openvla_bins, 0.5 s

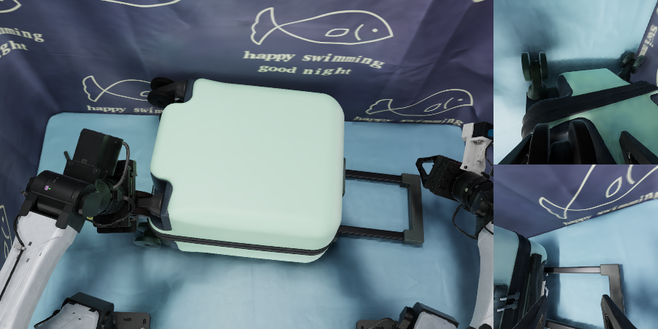R 361 5 955, -27 -35 90, 89 26 37, 53. L -214 60 912, 18 7 98, -2 -100 8, 79. Camera 1061, 0 -40 -92

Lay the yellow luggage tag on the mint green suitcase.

128 128 128 128 128 128 139 123 127 127 128 129 128 216
